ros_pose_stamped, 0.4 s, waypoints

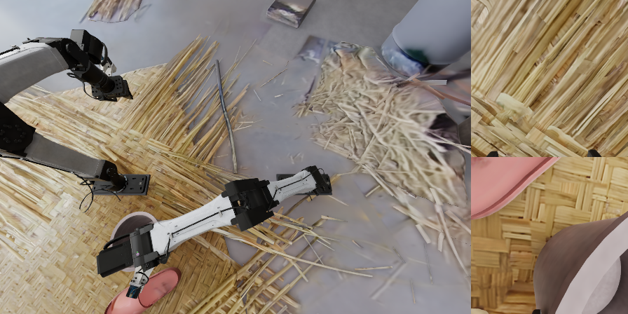R -225 177 123, -20 31 -93, 29 93 24, 16. L 327 363 222, 24 6 -97, 20 -98 -1, 59. Camera -128 -91 746, 36 0 -93, 0 -100 0
right_pose: {position: {x: -0.2254, y: 0.1773, z: 0.1234}, orientation: {x: -0.132, y: -0.974, z: -0.140, w: 0.124}}
right_gripper: {position: 0.0161}
left_pose: {position: {x: 0.3275, y: 0.3629, z: 0.2216}, orientation: {x: -0.987, y: -0.101, z: -0.122, w: 0.016}}
left_gripper: {position: 0.0592}

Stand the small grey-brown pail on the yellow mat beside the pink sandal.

right_pose: {position: {x: -0.2343, y: 0.1741, z: 0.1236}, orientation: {x: -0.117, y: -0.973, z: -0.133, w: 0.148}}
right_gripper: {position: 0.0000}
left_pose: {position: {x: 0.3273, y: 0.3626, z: 0.2218}, orientation: {x: -0.987, y: -0.101, z: -0.122, w: 0.016}}
left_gripper: {position: 0.0597}
